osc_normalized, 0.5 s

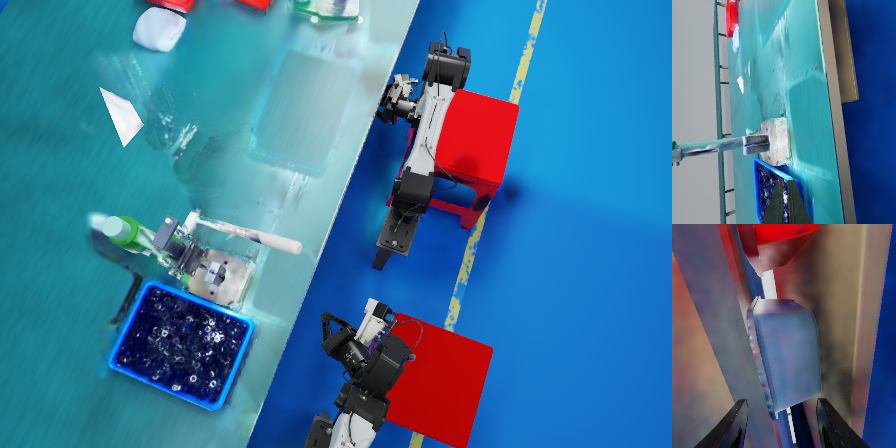R 199 -639 44, 99 -3 -14, -13 14 -98, 51. L 85 4 269, 73 -51 -46, -49 9 -87, 5. Camera 47 53 1251, 9 -24 -97, -94 -35 0

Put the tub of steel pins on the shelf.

[-0.182, -0.013, 0.021, -0.005, 0.178, -0.014, -0.10, 0.000, 0.000, 0.000, 0.000, 0.000, 0.000, 0.89]
